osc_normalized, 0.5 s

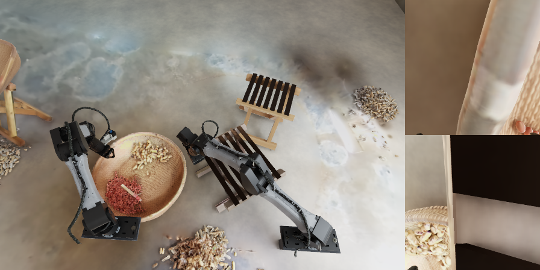R 377 101 217, 31 19 -93, -76 -54 -36, 79. L 404 584 89, 5 -16 -99, -44 -89 12, 75. Camera -98 31 1202, 51 2 -86, 5 -100 1

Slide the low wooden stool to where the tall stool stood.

[-0.006, -0.009, 0.021, -0.007, 0.003, -0.004, -0.72, 0.000, 0.000, 0.000, 0.000, 0.000, 0.000, -0.60]
